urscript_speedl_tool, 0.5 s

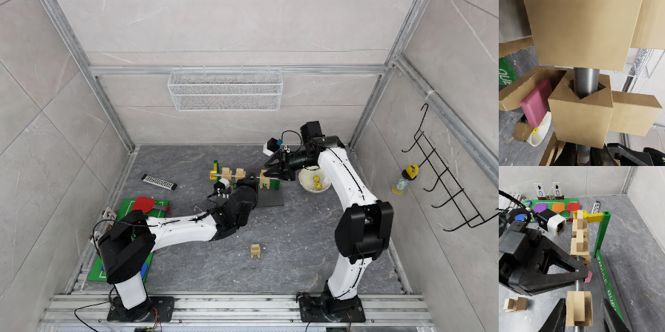R 61 624 502, -84 53 10, 11 -2 99, 35. L 9 665 501, 23 18 96, -2 -98 19, 12. Camera 890, 0 77 64, 100 0 0

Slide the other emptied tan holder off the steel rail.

speedl(in_tool([-0.006, 0.001, 0.007, 0.00, 0.00, 0.00]), a=5) # right
rq_move(157) # right
speedl(in_tool([0.000, 0.000, 0.000, 0.00, 0.00, 0.00]), a=5) # left
rq_move(255) # left
